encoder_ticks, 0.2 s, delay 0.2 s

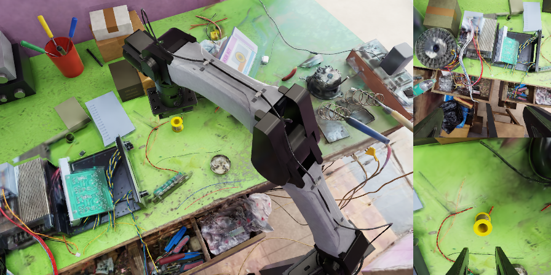R joints 14 136 128 -75 5 31, 479 -125 89, 15 -5 -99, -30 -95 1, 32. L joints 12 76 99 -83 6 12, 277 271 314, 51 0 -86, -2 -100 -1, 92. Camera 120 22 701, 37 -25 -89, -56 -83 0
2207,3590,3510,1189,2102,2400,32,2184,2913,3179,1103,2119,2183,92

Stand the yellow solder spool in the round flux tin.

2205,3589,3506,1190,2106,2401,33,2184,2913,3179,1103,2119,2183,92
